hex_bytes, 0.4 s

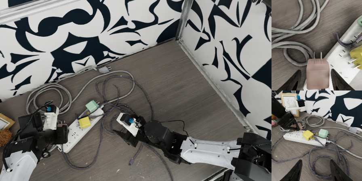R -70 658 203, -85 33 42, 44 0 90, 56. L -327 722 198, 0 88 47, 100 -1 2, 62. Camera 776, -1 88 47, 100 1 0

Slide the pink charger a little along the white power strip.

80080080080080080066780A7F87F97FA80E803C3A
